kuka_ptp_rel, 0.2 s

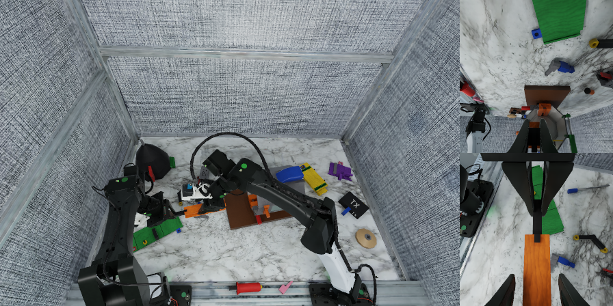R joints 54 129 129 -61 -29 -42, 247 179 190, -15 62 -77, 97 23 -1, 46. L joints 14 77 65 -78 29 -90, 224 272 163, 11 -47 -87, 97 23 0, 12. Camera -92 98 900, 63 -3 -78, -1 -100 3

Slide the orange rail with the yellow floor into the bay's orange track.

R: PTP_REL {A1 0.03, A2 0.04, A3 0.02, A4 -0.04, A5 -0.06, A6 -0.04}
R: GRIP(45.7)
L: GRIP(0.0)
